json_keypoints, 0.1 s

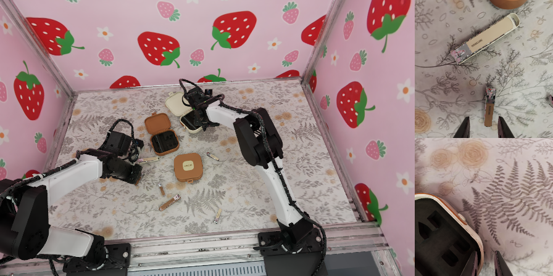R 508 -82 29, 52 -11 -85, -16 -99 3, 19. L 265 209 46, 27 -11 -96, -42 -91 -1, 29. Camera -136 -45 849, 56 -2 -83, -7 -100 -2
{"right": {"points": [445.1, -68.9, 130.9, 510.9, -62.8, 28.8, 504.6, -101.6, 30.0]}, "left": {"points": [232.6, 222.6, 160.5, 254.8, 186.6, 45.5, 275.4, 231.1, 46.0]}}

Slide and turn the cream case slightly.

{"right": {"points": [402.7, -55.0, 183.0, 476.2, -41.4, 87.0, 471.1, -80.7, 85.7]}, "left": {"points": [234.6, 220.5, 157.7, 254.9, 182.5, 43.0, 276.9, 227.2, 42.9]}}
